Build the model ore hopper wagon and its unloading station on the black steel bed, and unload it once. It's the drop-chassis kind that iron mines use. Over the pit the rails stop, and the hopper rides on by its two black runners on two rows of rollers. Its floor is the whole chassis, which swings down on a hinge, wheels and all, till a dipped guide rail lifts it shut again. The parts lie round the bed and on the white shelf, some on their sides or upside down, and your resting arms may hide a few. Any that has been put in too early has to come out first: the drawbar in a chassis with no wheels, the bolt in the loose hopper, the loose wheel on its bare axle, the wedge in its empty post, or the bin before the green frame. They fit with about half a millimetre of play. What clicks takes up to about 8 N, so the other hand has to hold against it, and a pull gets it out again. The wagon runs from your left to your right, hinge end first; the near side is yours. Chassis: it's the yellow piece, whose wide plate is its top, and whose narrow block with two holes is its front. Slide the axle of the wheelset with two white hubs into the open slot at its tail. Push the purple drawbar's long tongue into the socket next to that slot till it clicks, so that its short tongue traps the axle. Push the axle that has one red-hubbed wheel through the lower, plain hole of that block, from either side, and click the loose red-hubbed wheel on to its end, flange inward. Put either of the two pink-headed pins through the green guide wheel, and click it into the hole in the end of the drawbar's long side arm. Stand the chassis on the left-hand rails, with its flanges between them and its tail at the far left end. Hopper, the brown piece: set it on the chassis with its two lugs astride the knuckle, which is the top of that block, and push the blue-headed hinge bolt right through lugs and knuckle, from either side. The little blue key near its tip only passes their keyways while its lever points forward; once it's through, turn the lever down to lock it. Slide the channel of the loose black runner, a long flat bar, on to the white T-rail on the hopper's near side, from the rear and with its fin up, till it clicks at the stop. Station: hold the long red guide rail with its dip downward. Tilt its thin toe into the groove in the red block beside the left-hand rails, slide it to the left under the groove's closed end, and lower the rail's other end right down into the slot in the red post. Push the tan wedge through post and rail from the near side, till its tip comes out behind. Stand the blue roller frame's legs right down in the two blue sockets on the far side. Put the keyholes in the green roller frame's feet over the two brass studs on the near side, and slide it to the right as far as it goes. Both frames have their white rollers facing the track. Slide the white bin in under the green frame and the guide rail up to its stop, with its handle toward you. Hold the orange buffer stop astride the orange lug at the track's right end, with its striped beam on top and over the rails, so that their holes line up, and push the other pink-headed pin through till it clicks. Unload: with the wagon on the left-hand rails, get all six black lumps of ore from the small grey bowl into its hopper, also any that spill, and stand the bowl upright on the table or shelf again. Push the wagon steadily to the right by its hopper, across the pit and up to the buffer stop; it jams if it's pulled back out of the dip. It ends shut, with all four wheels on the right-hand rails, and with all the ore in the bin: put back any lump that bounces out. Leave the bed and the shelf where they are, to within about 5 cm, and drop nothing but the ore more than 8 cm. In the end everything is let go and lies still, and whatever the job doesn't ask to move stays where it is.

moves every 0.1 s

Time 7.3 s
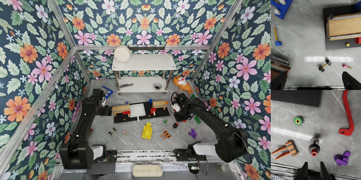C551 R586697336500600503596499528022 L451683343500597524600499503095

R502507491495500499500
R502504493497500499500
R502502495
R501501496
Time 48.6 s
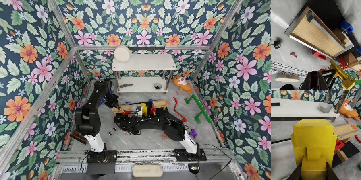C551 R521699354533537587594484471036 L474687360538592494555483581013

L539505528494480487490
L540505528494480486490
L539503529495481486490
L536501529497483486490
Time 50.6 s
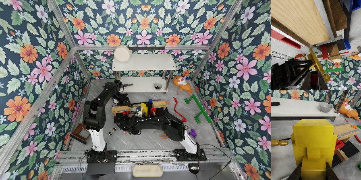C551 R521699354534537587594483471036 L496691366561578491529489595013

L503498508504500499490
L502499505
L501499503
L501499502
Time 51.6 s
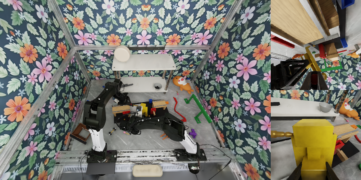C551 R521699354534537587594483471036 L498690367563577493528486595013

hold
hold
L498499500
L498500500
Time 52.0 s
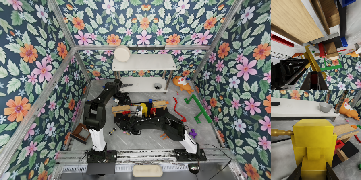C551 R521699354534537587594483471036 L498690367564577492528486595013

L498500500
L498500500
hold
hold
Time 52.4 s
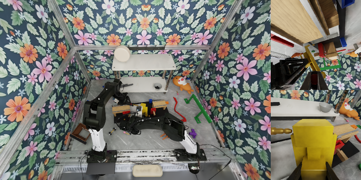C551 R521699354534537587594483471036 L497690368564576493527486595013

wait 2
L502501497
L505501496
L505501496
L504501497
L503501497
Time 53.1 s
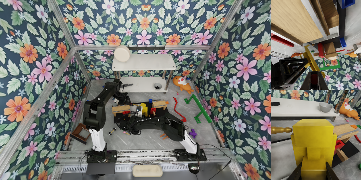C551 R521699354534537587594483471036 L497690368564576493526487596013

L503501497
L503501497
L504501497
L504501497
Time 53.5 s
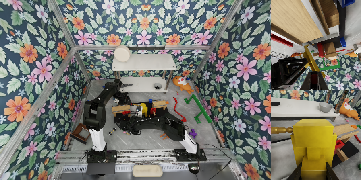C551 R521699354534537587594483471036 L498690368564576493526487596013

L503500497
L502499498
L502499498
L503498498
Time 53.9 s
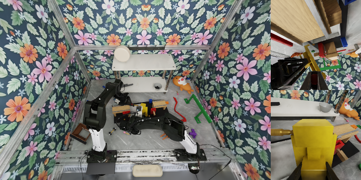C551 R521699354534537586594483471036 L499690367564576492526488596013

L504497498
L506496497
L506496496
L505496497
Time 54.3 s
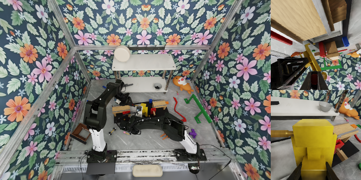C551 R521699354534538586594483470036 L501690366564576491527489596013

L502495499
R499498501 L499495499
R499499501 L499495499
R499498501 L499495499503500501490
R499498501 L499495499503500501490
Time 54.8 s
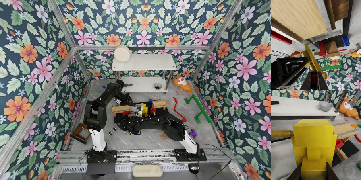C551 R522700354534538586594483470036 L502690366565576491526488596013

R499499501 L498495500
R499498501 L498496500
L498499501
hold
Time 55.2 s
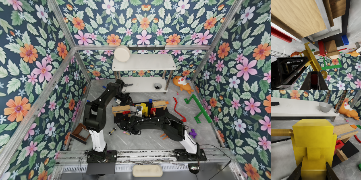C551 R521699354534537586594483470036 L502689366564576493526487596013

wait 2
L502500499500501499490
L506499499499502498490
L509498498499503497490
L512497497499503496490
L514496497499503496490
L516496496499502496490
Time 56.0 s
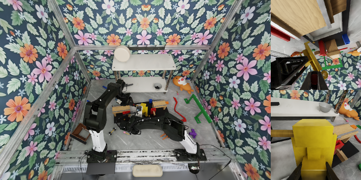C551 R521699354534537586594483470036 L503689366564576493528486595013

L516495496499502496490
L518495494498502497490
L516494494498501497490
L515494494498501497490
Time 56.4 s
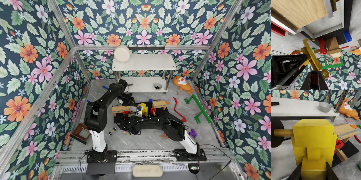C551 R521699354534537586594483470036 L507689365565576492528486595013

L515494495498501497490
L515494494499501497490
L517494494
L518494494499501497490
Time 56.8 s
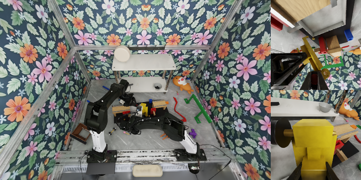C551 R522699354534537586594483470036 L509688364565576492528486595013

L518494493499501497490
L518494493499502497490
L515495494499502497490
L512496495499502497490
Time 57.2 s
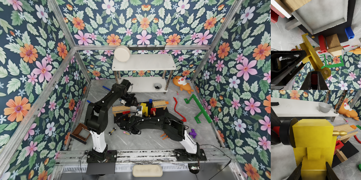C551 R522699354534537586594483470036 L512687364564576493527486595013

L508498496499501497490
L505499497499501498490
L502500498499501499490
L500501499499500500490
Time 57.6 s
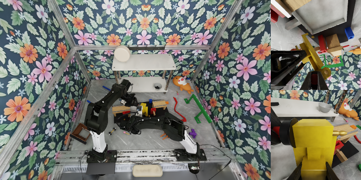C551 R522699354534537586594483470036 L512687364564576493527486595013

L497502500
L497502500
L498502499
L500502498
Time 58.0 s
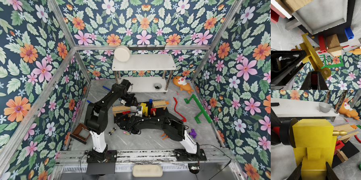C551 R521699354534537586594484470036 L511687364564576493527486595013

L500502498
L500502498
L500502498
L500502498
L500502498
L500502498
L500502498
L500502498
L500501498
L500501498
L500501498
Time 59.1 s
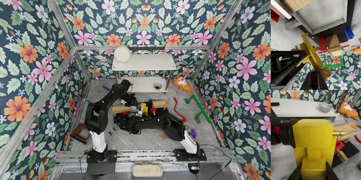C551 R521699354534537586594484470036 L511687364564576493527486595013

R507500497499501497522 L500501498
R514499495497503494522 L500501498
R515491482497503490517
R514485469496504488500 L502498504
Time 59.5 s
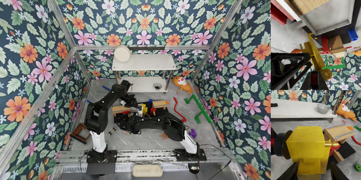C551 R522695353536537586593482469057 L511688362563577490528489595013

R505491469497502492500 L503497505
R500502474497501494500 L503497505
R502512484497502496500 L503497505
R501515490497502497500 L502497505
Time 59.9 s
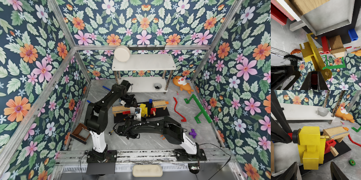C551 R519691346534535587594483471057 L511688362564577490528489595013

R501515492497502498500 L502498504
R499514492497501498500 L502498503
R498514491496501498500 L502498503
R498515492496501497500 L501498502
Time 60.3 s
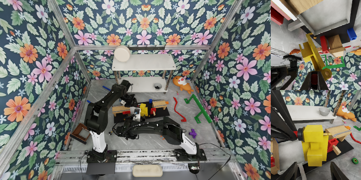C551 R517690345532535588595487471057 L511688362564576491528488595013

R498516492496501497500 L501498501
R502517493496501496500 L501499501
R505517493496502495500 L501499501
R506516494496502495500 L500499501
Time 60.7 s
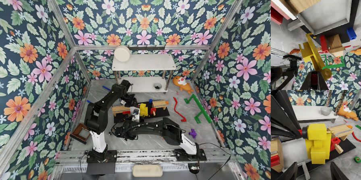C551 R515690344531535588595489471057 L511688363564576491528487595013

R507516495496502495500
R507516495495502495500
R507516495495502494500
R507514496496501495500
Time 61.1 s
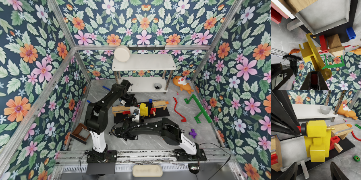C551 R516692344532536587595487471057 L511688363564576492528487595013

R505511497497501496500
R504505498
R503502499
R502502499
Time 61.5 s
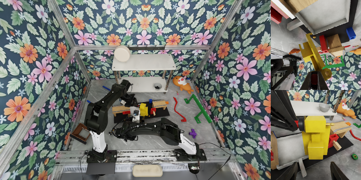C551 R516694343534537586594484470057 L511688363564576492528487595013

hold
hold
hold
hold
hold
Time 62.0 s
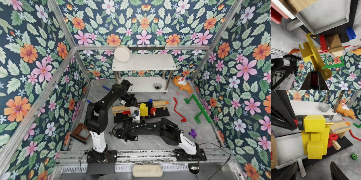C551 R517694343534537586594484470057 L511688363564576492528487595013

R510496493500500500465 L493492499494496500490
R521492486500500500465 L486484499487493500490
R523492482498499504480 L482476510490492498490
R518487483495499511500 L481473519496493497490
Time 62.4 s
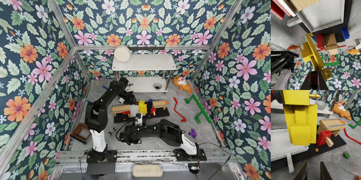C551 R524698339536537586593476472022 L508682367566575493521491597013

R511486486494499516500 L484475522501494497490
R509493490490497516500 L494488505504504496490
R509501493486494514500 L502500488506514496490
R512505493482492511500 L510514478510519498490
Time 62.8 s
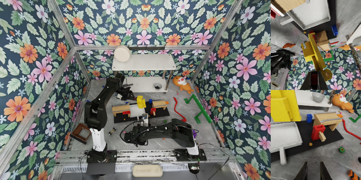C551 R531697334530548582595481476022 L505678371569572496522484596013

R511504494480490511500 L513523476513520499490
R513504495478488510500 L513525468508518501490
R517505496477487510500 L510514465506514501490
R519506496476486509500 L504500476506509501490
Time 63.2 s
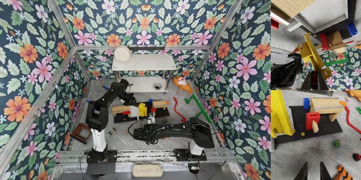C551 R542700332522566571597480489022 L510687363567573486537484592013

R519507496476485509500 L499494484506505500490
R520508494475484508500 L497493493505503500490
R521509493475483507500 L496496493504502501490
R521508491475483507500 L496497493503502501490
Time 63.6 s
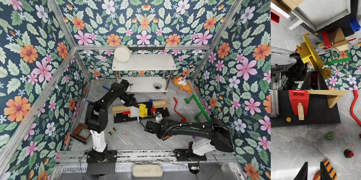C551 R555704330516583553598480503022 L511686361567573486538481590013

R521508491476482507500 L496497493503502501490
R520507492477482509500 L496497494503502501490
R519506493478482510500 L497498496
R518505495480482511500 L498501498
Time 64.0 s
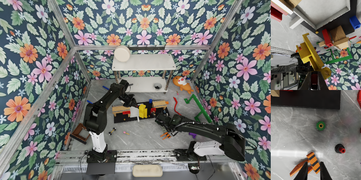C551 R567707328510594531598485516022 L510685360567573487540478589013

R518504496481482511500 L498503499
R519505497482483511500 L498503499
R520504498483483510500 L499502500
R519503500486484509500
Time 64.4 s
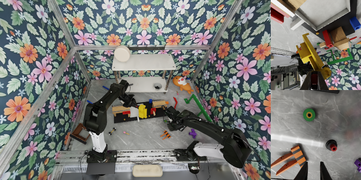C551 R578710327504599511597494524022 L510685360567574488540478589013

R516502501489485509500
R513502502491487508500
R509502505495491506500
R505500509499494505500
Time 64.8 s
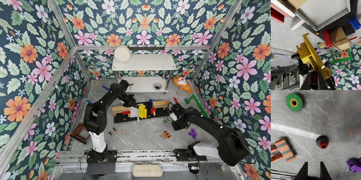C551 R586712326502600498595499530022 L509685360567574488540479589013

R503498512502497504500
R502497513503499504500
R502497514503500503500
R501497514503500503500
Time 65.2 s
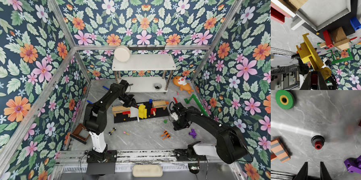C551 R588713326502600495596499529022 L509685360566574487540479589013

R502496516504501503500
R502495517505501503500
R499493517506500503500
R497493517506499503500
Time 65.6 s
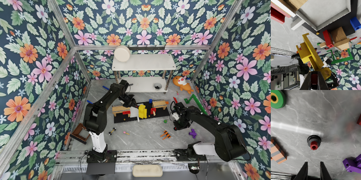C551 R590714326503600493596499526022 L509685360566574487540479589013

R495492516507498503500
R495492516507498503500
R495492516507498504500
R495492516507498504500
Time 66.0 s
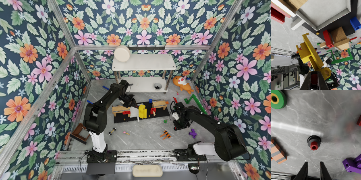C551 R590714327503600493596499527022 L509685360566574487540479589013

R496492515507499503500
R496494512506499503500
R497496507504499502500
R498498504
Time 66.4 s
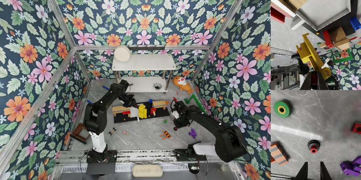C551 R589713330501600498596500528022 L509685360566574487540479589013

R498499502
hold
hold
hold
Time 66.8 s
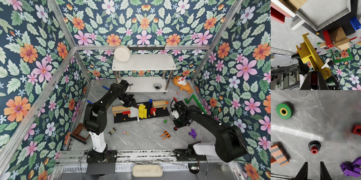C551 R589712331500600499596500529022 L509685360566574487540479589013

hold
R498508509504501501500
R496513516507501502500
R495516516507501502500
R498522506
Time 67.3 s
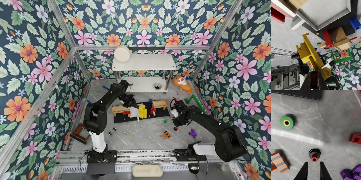C551 R587714335498600506596500529022 L509685360566574487540479589013

R500524498499500500500
R501524493497500499500
R501520491496500499500
R502516489495500499500
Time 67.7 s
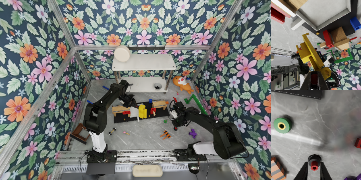C551 R587718335498600506596500529022 L509685360566574487540479589013

R503514486494500498500
R504514485493500498500
R504515482492500498500
R505514482492500498500
